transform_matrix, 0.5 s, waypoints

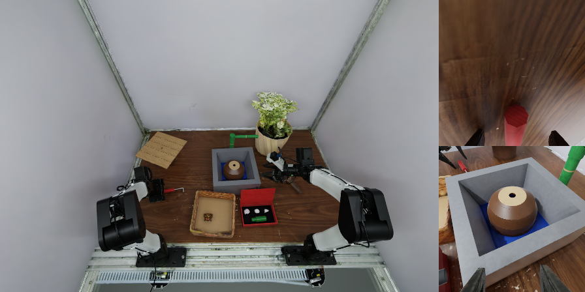R 338 -158 148, 33 82 -46, 93 -37 0, 54. L 297 358 26, 42 -16 -89, 90 18 39, 60. Camera -121 62 873, 65 0 -76, -1 -100 -1
right matrix: 0.173 0.929 0.326 0.338 0.431 -0.369 0.823 -0.158 0.885 -0.002 -0.465 0.148; gripper: 0.054
left matrix: -0.098 0.902 0.421 0.297 0.971 0.178 -0.157 0.358 -0.217 0.393 -0.893 0.026; gripper: 0.060

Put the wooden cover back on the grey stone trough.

right matrix: 0.172 0.929 0.326 0.338 0.432 -0.369 0.823 -0.158 0.885 -0.001 -0.465 0.149; gripper: 0.055
left matrix: -0.106 0.906 0.409 0.292 0.969 0.186 -0.162 0.356 -0.223 0.379 -0.898 0.034; gripper: 0.070
